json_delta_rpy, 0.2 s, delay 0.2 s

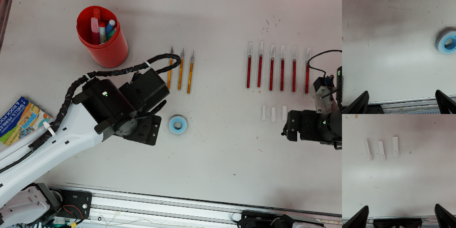R 248 -317 114, -2 -1 -100, 0 -100 1, 92. L 213 105 110, 0 0 -100, -12 -99 0, 91. Camera 140 4 746, 18 2 -98, 11 -99 0

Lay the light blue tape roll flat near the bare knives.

{"right": {"grip": 1.00}, "left": {"position": {"x": 0.9, "y": 0.0, "z": -0.4}, "grip": 1.00}}
